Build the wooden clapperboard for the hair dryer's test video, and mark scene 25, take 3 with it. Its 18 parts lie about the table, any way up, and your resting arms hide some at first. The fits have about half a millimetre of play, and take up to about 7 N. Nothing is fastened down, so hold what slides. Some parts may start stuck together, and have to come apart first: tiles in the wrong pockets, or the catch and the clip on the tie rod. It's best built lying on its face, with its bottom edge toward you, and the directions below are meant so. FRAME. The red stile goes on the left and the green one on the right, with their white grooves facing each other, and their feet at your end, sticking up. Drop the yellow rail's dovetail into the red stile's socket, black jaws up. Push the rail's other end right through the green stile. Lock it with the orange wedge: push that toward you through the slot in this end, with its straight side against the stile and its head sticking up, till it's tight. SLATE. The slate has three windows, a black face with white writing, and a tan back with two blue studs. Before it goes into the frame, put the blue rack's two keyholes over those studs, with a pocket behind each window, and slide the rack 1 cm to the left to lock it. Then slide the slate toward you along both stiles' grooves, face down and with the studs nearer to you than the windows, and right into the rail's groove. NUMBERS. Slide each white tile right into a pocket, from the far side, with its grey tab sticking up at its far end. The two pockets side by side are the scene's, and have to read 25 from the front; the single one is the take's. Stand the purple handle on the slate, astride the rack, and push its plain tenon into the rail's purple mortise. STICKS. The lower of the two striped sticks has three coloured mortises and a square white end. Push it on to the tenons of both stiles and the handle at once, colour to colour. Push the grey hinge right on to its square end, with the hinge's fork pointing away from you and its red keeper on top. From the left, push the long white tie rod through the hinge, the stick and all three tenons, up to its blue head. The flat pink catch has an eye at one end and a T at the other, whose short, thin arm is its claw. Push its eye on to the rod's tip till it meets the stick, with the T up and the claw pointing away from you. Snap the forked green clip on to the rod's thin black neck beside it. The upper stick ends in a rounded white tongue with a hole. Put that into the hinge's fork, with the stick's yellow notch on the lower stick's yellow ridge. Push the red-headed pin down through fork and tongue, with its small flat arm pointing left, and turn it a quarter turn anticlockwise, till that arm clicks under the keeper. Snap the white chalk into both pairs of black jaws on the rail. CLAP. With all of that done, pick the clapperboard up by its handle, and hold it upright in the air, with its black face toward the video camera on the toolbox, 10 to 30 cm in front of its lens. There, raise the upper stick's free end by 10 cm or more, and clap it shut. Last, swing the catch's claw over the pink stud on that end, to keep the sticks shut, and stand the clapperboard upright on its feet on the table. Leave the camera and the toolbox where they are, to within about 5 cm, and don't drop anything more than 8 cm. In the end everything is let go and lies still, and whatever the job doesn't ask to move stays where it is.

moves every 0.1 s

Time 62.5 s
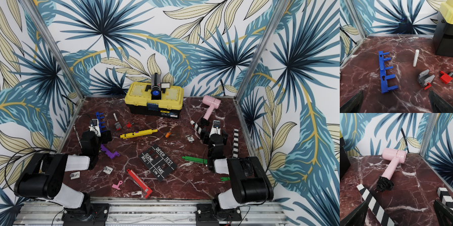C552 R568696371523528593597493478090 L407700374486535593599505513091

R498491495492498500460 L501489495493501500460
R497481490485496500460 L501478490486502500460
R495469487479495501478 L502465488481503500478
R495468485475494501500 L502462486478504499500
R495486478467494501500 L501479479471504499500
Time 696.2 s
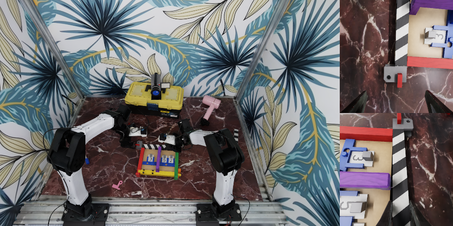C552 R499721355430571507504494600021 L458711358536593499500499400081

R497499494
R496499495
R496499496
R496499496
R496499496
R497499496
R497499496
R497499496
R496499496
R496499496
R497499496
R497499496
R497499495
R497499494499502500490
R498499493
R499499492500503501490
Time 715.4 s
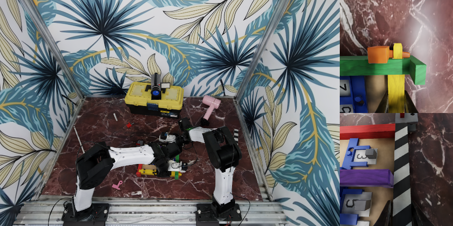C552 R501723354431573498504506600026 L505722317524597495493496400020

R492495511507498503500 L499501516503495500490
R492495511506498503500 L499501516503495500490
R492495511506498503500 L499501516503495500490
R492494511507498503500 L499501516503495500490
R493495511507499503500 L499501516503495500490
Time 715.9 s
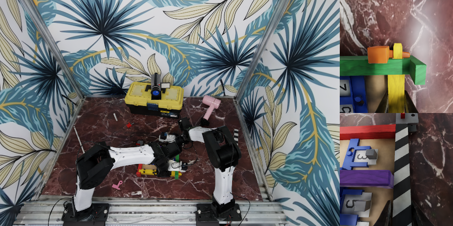C552 R500723355431572498503506600026 L505722317524597495493496400020

R494495510506499503500 L498501515503495500490
R495495509506500502500 L498501515503495500490
R497495508505500501500 L498501514503496500490
R499496507504501501500 L498501513503497500490
R501497506 L499501511503497500490
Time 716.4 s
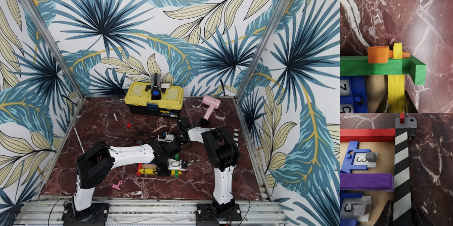C552 R498722356429571500501502600026 L505722319524597496496496400020

R502497505 L499501510503498500490
R503498503 L499501509503499500490
R503498503 L499501508503499500490
R503498502 L499501508503499500490
R503498502 L499501508
R503498502 L499501508503499500490
R503498502 L499501508
R502498502 L499501508
R502498502 L499501507
R501498501 L499501507
R501498501 L499501507
L499501507
L499501507
L499501507
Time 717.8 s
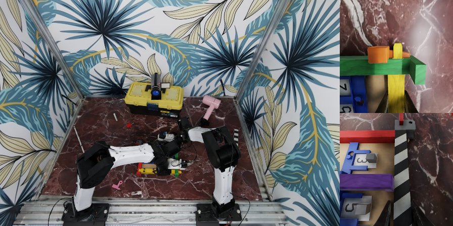C552 R498721357429570501501500600026 L505722319525597496497497400020

L499501507
L499501506
L499501506
L499501506
L499501506
L499501506
L499501506
L499501506
L499501506
L499501506
R501501500500500499484 L500501502501500500490
R500501500500500500484 L501500498499500500490
R501501498498499500489
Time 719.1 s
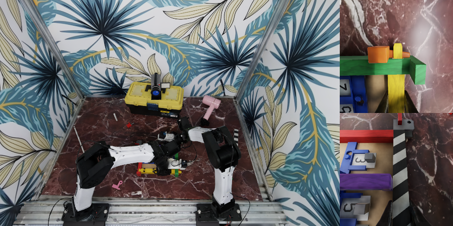C552 R498721357429571502502499600021 L505722319525597496497497400020

R501501498498499500489
R500501498499499500489 L501500499500500500518
R500501498 L501500499500500500518
R500501498 L500498498499500500513
R500501498 L500494493
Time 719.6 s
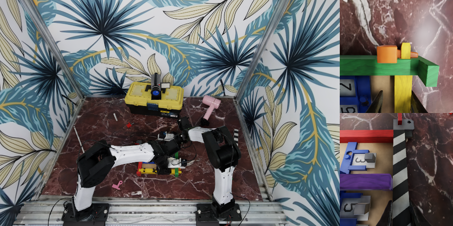C552 R498721357429571502502499600021 L505723321525597498499498400036

R500501498 L499489492
R500501498 L498484492
R499501498 L496478492
R499501498 L495473492
L495470492
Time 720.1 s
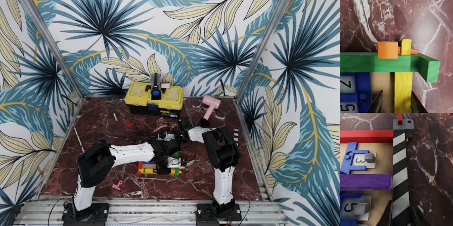C552 R498721357429571501502500600021 L504722321523597497499497400036

L496467492
L497465493500502498500
L498463493500502497500
L500462493500503496500
L500462493500503496500
